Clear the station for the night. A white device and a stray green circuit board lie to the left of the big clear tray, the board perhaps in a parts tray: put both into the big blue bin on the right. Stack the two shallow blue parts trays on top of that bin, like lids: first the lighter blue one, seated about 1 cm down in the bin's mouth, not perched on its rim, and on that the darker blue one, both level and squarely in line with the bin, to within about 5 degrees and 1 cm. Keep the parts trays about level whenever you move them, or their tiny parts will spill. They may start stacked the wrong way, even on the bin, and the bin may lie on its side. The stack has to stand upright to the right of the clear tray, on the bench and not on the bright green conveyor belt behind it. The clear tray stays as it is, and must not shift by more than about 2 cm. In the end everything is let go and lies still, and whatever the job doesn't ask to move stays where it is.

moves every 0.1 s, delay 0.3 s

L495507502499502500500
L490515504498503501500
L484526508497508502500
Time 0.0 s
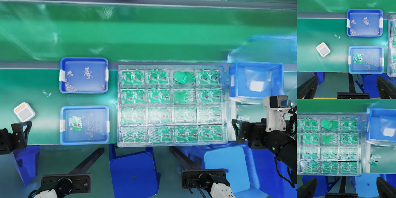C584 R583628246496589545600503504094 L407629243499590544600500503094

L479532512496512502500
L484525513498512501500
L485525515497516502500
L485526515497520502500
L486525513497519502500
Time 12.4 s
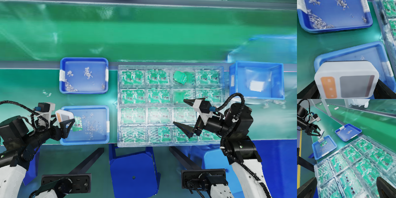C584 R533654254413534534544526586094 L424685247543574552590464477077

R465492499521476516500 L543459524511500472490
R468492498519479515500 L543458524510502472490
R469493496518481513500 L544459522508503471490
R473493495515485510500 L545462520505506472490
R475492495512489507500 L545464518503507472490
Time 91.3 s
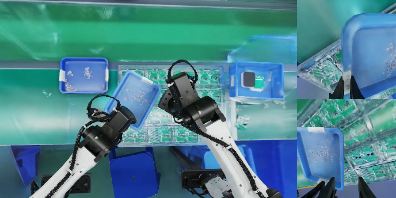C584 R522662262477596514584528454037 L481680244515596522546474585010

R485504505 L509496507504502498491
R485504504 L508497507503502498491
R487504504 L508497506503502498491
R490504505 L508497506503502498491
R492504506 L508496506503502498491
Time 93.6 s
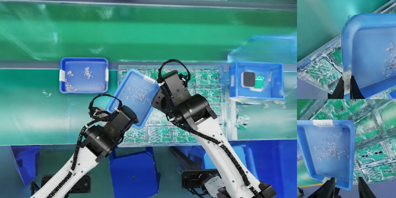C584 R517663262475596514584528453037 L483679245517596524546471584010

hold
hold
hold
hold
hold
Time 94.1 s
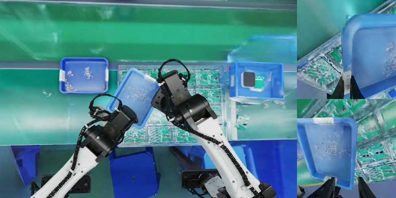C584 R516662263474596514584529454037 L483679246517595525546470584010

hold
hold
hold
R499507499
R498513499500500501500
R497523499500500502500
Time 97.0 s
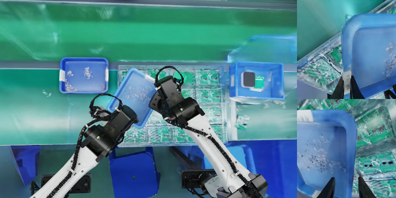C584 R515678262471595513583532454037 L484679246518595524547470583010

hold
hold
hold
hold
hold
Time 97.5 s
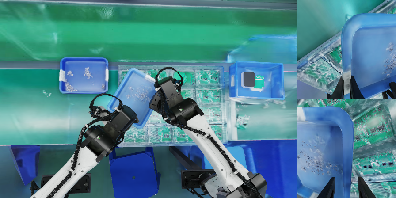C584 R515680262471595512583531454037 L484679246518595524547470583010

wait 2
R501499500500500501464
R501499500500500501464
R501499500500500500485
R501498501501499500491
R501498501501499500491
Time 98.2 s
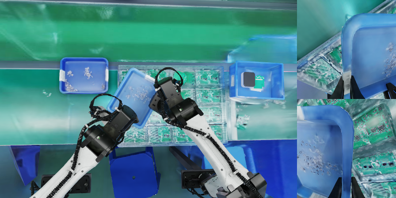C584 R515680261471595512583531453013 L484679246518595524547470583009

R501498501501499500491
R501498501
hold
R501498501
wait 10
L500499500500500500515
L500499500500500500515
L499500500500500500512
L498502498
L497503497
L498503497
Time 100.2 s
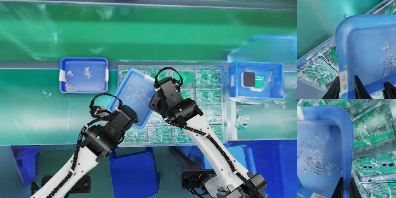C584 R514680261471595512584532455010 L484678246518595525546469583023

L497503497
L497503497
L495499497
L492496497
R509498500500504500491 L483494501500498501500
R518496501500506500491 L474493505501497501500
R529494501500508500491 L462495512503493501500
R539493504500509500491 L454499516505491501500
R539493504500509500491 L456505513505491501500
R540494503500509499491 L458510514506490502500
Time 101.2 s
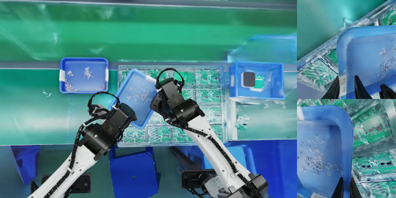C584 R517680261471595513582531452010 L482678249518595526544468584023

R541494501500509499491 L458512516507489502500
R544494499499509499491 L456512520509487502500
R533496498499506499491 L466506515508490502500
R533497498499506499491 L467505516509490501500
R535498496498506499491 L466506518510489501500
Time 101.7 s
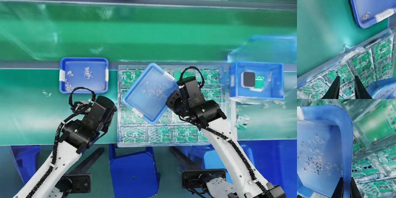C584 R530677264472594518575533442010 L468680255516593533533464587023

R543497497498508499491 L457510521510486501500
R534497497498506499491 L465507515508489502500
R532496496498505499491 L469506515508489502500
R533497495498505499491 L470507515508489502500
R541496495498507499491 L464511516508487501500
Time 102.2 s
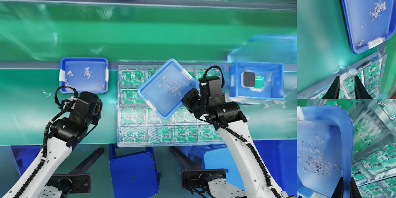C584 R547675266476594523565534432010 L454684264510590543517456588023

R533497495498505499491 L468511511506489502500
R532497495498505500491 L472512508504491502500
R532497495497505500491 L476513508503492502500
R539495496497507500491 L472516508502491502500
R531495497498505500491 L476517503500493502500
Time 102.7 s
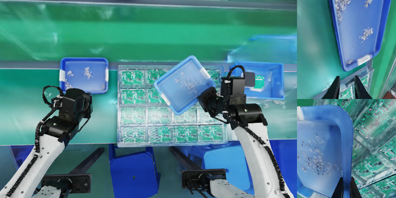C584 R561673268479594527557534425010 L445685270505585552508448585023

R530492499499505500491 L480517500499495503500
R532490502500505500491 L482516500499496503500
R540488504501507500491 L481517500499497503500
R532490503500505500491 L483517498498497503500
R530493503499505500491 L486515496498498503500
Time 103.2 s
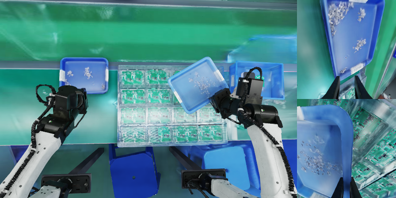C584 R575672267483595527548532418010 L439686275502582557501443582023

R531495502498505501491 L489515495497499503500
R539496503498507501491 L488515495497500503500
R532501502497506501491 L488515495497500503500
R531503503496505502491 L491513494497500502500
R531503503496505502491 L494512493
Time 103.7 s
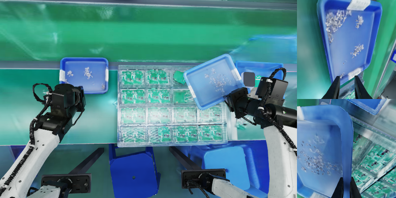C584 R589667268488594532538534414010 L436687278500582558499442582023

R540501504497507502491 L495512493497500501500
R532502502497506501491 L495512493497500501500
R531501502497505502491 L495512493
R532502503497505502491 L495512493497500501500
R540501504497507502491 L496512493497500501500
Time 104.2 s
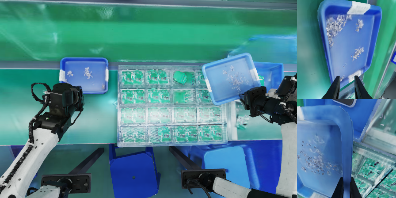C584 R604665269492594534527534410010 L434687278500582558499442582023

R532504502497506502491 L496512492
R532504501497506502491 L498509493
R532505501496506502491 L499506495
R540504503496508502491 L499505496
R533506501497507502491 L499505496
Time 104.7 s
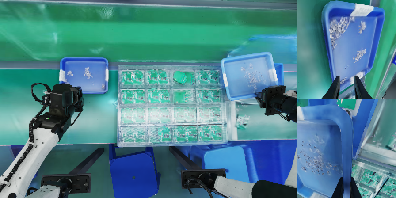C584 R618663271496594535517535408010 L433689277499582557499443582023

R531510500496507503491 L499505496
R529512500496506503491 L499505496
R532513503497507502491 L499505496
R527514500497507502491 L499504497
R521516500497506503491 L499502499
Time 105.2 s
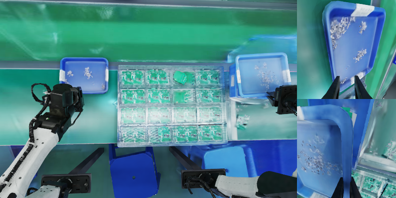C584 R630662272499594535508535407010 L433689277499583557499443582023

R518516501497504502491
R517517502497504502491
R516517501497504502491
R516516502497504502491
R513513502498503501491
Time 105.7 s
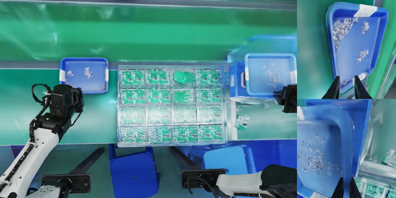C584 R638664272501594535502535406010 L433690276499583556499444583023

R511514502
R509516502
R510519502
R510520502
R510520502
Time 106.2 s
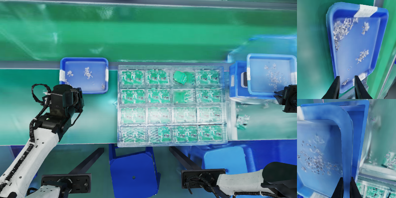C584 R640666272501594534499534406010 L433690276499583556500444583023

R509520502
R508519502
R508519502
R507516501
R506512501
R506510501
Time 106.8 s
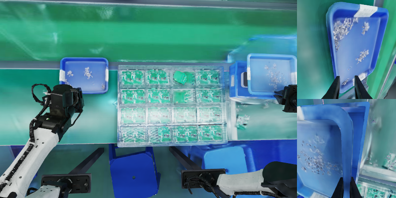C584 R641667273501594534499534406010 L433690276499583556499444583023

R505510501
R505510501
R505510501
R505510500
R505510501
R505510501
R505510500
R505510501
R505510501
R505511500
R506512500
R506514500
R507516500
R507517500
R507517500499501500491
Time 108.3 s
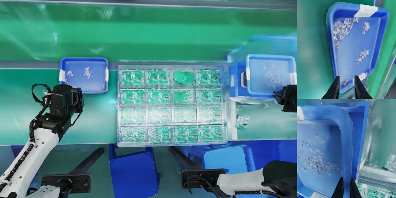C584 R642668273501594533499533406010 L433690276499583556500444583023

R508517500
R508517500500501500491
R508515500
R508515500
R507512501500501499491
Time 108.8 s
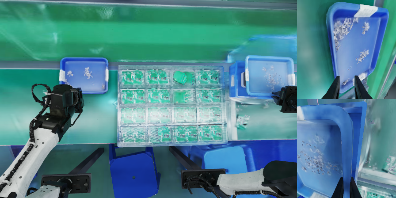C584 R642671272501594533498533406010 L433690276499583556500444583023

R507511502
R506510502
R505508501
R505507501
R504507501
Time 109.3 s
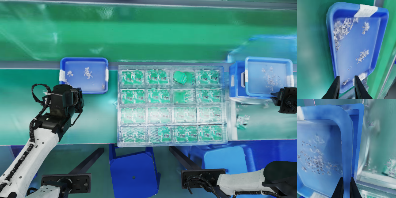C584 R643674272501594533497533406010 L433690276499583556500444583023

R504507501
R504507501
R504507500
R504507501
R504507500
R504506500
R504506501
R504507500
R504506501
R503510499 L499505497501500500507
R501514499 L497509494501499500507
R500518498499500501491 L496514492
R500518498 L495514494503498500500
R503511501 L496507500504498500500
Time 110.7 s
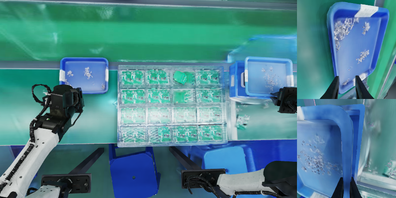C584 R643675272501594533497533406010 L433692275499583555500445583028

R504510501 L497507503504498500500
R505508503 L497506506504498500500
R505508503 L496506505503498500500
R504508502 L496506506
R504508502 L497503508
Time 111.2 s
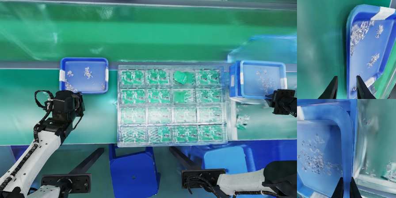C584 R642681270500595532497532405010 L432698272499583556499444583030

R504509502 L499502509
R504510502501500498491 L499501510
R504511502 L499500511
R504511502 L499499511
R505507503 L499500510
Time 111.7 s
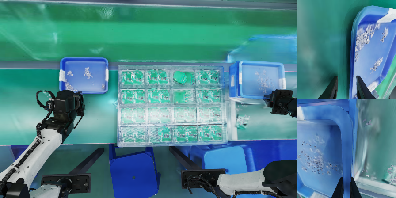C584 R642683271500595532497532405010 L431701273498583556498444583030

R504506502 L500500508
R503505501 L500501506
R503505501 L500501504
R503505501 L499501503
R503505501 L499501503
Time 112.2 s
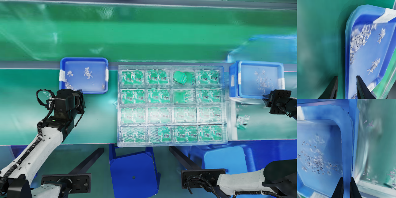C584 R643685271501594533497533406010 L431701275498581558498442581030

R503505501 L499501503
R503505501 L499501503
R503505501 L499501503
R503504501 L499501503
R502504501
R502504501
R502504501
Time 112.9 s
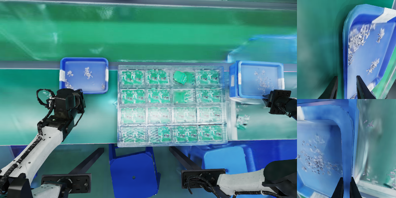C584 R643685271501594533497533406010 L431701276498581558498442581030

R502504501
R502504501 L499501498
R502504501 L499501497
R502504501 L499501497
R502504501 L499501497499500500470
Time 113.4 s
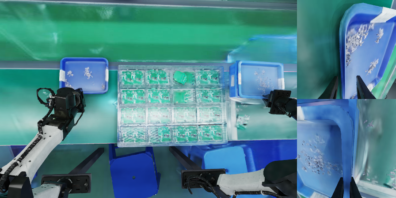C584 R643685271501594533497533406010 L431701277498581558497442581030

R502504501 L499501497499500500470
R502504501 L499499499499500500488
R502504501
R502504501
R502503501
R502503501
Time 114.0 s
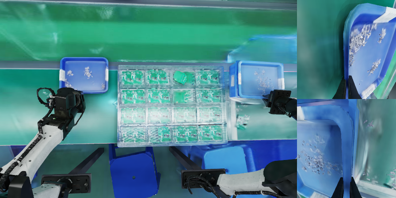C584 R643685271501594533497533406010 L431702276498582557498443582004

R502503501
R502503501
R502503501
R502503501
R502503501
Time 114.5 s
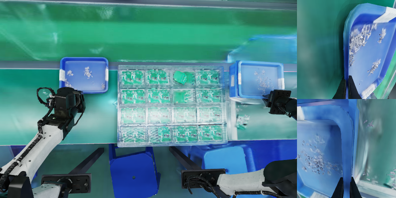C584 R643685271501594533497533406010 L431702276498582557498443582004

R502503501
R502503501
R502503501
R502503501
R502503501
R502503501
R502503501
R502503501501500500515 L501493499
R502503501501500500515 L502488499501501500496
R502504501500500500513 L504479498501505500496
R502506495 L507470498501509500496
R501501493497501499500 L512465498502516500496
R501496492497501499500 L518460501504522500496
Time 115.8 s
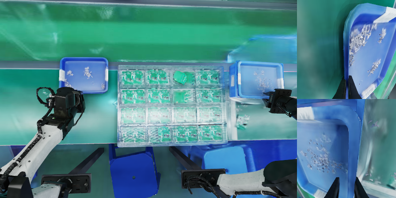C584 R643684273501593536498536407023 L430701276498583556498444583004

R499483490 L524461501506527499496
R496471488 L528464500506530499496
R486460486498497500500 L531469499506531499496
R476449484498494500500 L532471498507532499496
R474448485499494501500 L527474500507526499496
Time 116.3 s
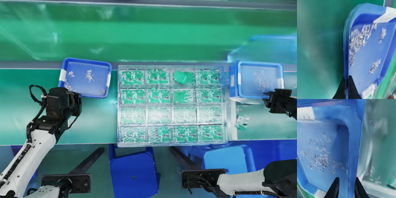C584 R643684273501593536498536407024 L432694272507585552511448585004

R461447486500489501500 L527475501508525498496
R451450486501486502500 L529474502509525498496
R445457486500484503500 L528474502509524498496
R436467484499481505500 L530474501509524498496
R432475483499479507500 L531473501509525497496
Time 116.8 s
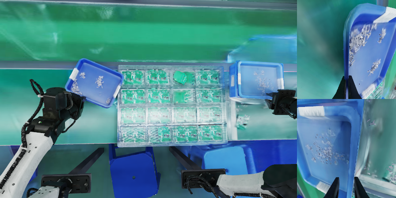C584 R641678271502593537502537407024 L439690268522586546533450580004

R434478481499479507500 L531474500509525497496
R433477482500478507500 L534475499509526497496
R433475483501477507500 L535476497509527497496
R435475483501478506500 L534477497508526497496
R434475482500478507500 L534478496508526497496
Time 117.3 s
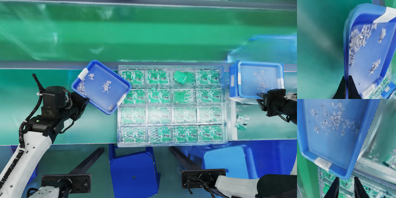C584 R625674270494593537520538410024 L444687266532586540549449571004

R433476480500478507500 L534479495507526496496
R435477479500479507500 L534482494506526496496
R434477478500479507500 L534484493506526496496
R435477478500478507500 L535487492505527496496
R438477478500479507500 L534490492504526497496
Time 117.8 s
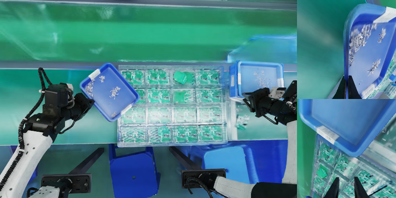C584 R610672270483591537539541417024 L450683264540585534562448558004

R437478476499479507500 L534491491503526497496
R437478475499478507500 L533491490503527496496
R439478474499479507500 L532491489503526496496
R439478473499479507500 L533492489502526496496
R439478472499479507500 L533493487502526496496
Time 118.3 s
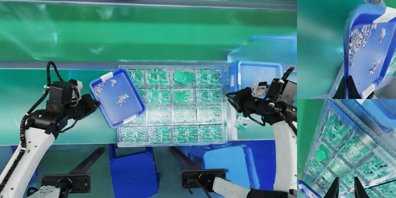C584 R590671269471590533558544431024 L457679262548584523575446539004

R442478472499480506500 L533493488502525496496
R442478472499479507500 L532495486502523495496
R443478471498479507500 L532496486501521495496
R446478471498480506500 L530498487501519495496
R445478470498479506500 L529500489501516495496
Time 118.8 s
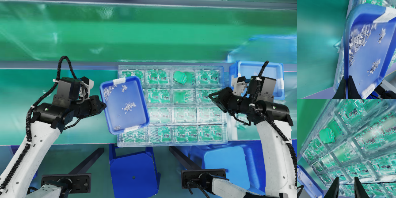C584 R571670268461588528571547448024 L464677259552584511582447520004

R445478471498479506500 L528502490501513495496
R448478472498480506500 L526502491501511495496
R448478473497480506500 L524503493501510495496
R448478475497479506500 L522503494502508495496
R454479477497481506500 L521504495502507495496
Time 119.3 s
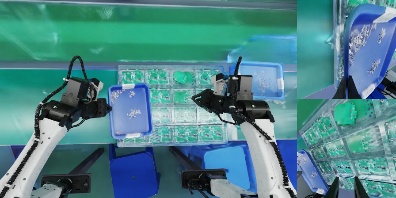C584 R553669266454586519580550468024 L469678256553584504584446509004

R454482476496481506500 L519503495501507495496
R457482475496482505500 L517503496501506495496
R465481476496485505500 L516503497501506495496
R469481476495487504500 L516503497501506495496
R474482477495490504500 L516503497501506495496
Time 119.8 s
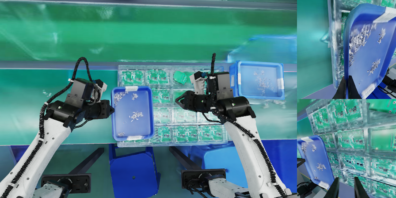C584 R536668264448584511584553488024 L472678255553585502584447507004

R475482477494491503500 L516502497502506495496
R477482476494492503500 L516502497502506495496
R480481478494494503500 L514501498502505495496
R483482478494495503500 L512502499502504495496
R484483478494496503500 L512502500502504495496
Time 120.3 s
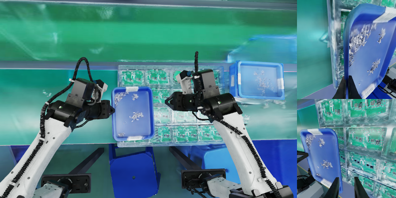C584 R526668263445584506584555499024 L472679254554584501584446506004

R487483479494497503500 L511502500502504496496
R486482480494498503500 L511502499502504496496
R486482480493498502500 L511502499502504496496
R486482481494498502500 L511503499502504496496
R489483482494498502500 L511502499502504496496
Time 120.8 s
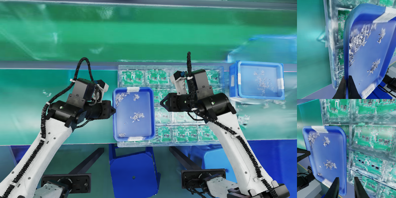C584 R522668262445584504584555502024 L473679254554584501584446506004

R493483482494499502500 L511503499502504496496
R495483483494499502500 L510503499502504496496
R494483482494499502500 L510502499502504496496
R495483483495499502500 L510502499502504496496
R495483482495499502500 L510503499502504496496
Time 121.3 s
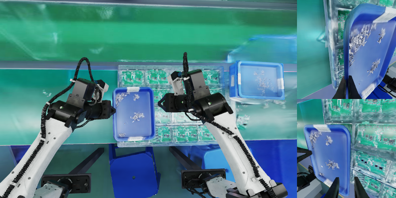C584 R520667261445583503583555502024 L473679254555584501584446506004

R495483482495498502500 L510503499502504496496
R495483482495498502500 L510503499502504496496
R495483482495498502500 L510503499501504496496
R495483482495498502500 L510503499501504496496
R495483482495498502500 L509502499501503497496
R495484483495499502500 L508501499502503497496
R498488483495499501500 L508501499502503498496
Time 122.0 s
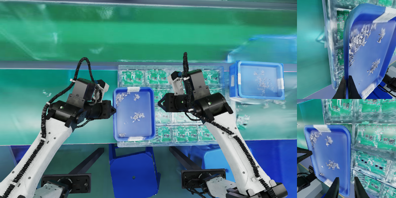C584 R520667261445583503583555502024 L473679254555583501583445505004

R501491485495500500500 L508501499502503498496
R502492487496500500500 L508501498501503498496
R502492488496500500500 L507501499501502498496
R502492488496500500500 L507501499501502498496
R503492488497500500500 L507501499501502498496
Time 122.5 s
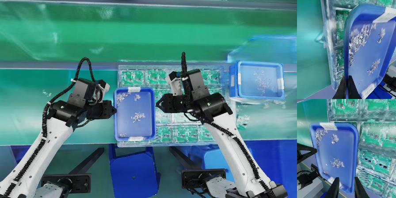C584 R518665260443582501582557503024 L474679254556583500583444504004

R503492488497500500500 L507501499501502498496
R503493488497500499500 L507501499501502498496
R503493488497500499500 L507501499501502498496
R503493488497500499500 L506501499501502498496
R503493488497500499500 L504501500
R503493488497500499500
R503493490
R502493493
R501494496
